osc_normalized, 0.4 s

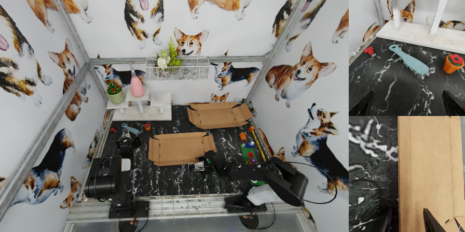R 236 -79 26, 52 48 -70, 80 3 61, 42. L 389 350 90, 90 20 -39, 23 -97 3, 91. Camera -121 78 895, 65 -3 -76, -4 -100 0

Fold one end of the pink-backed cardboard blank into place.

[-0.004, -0.010, -0.002, -0.004, 0.002, -0.001, 0.08, 0.000, 0.000, 0.000, 0.000, 0.000, 0.000, -1.00]
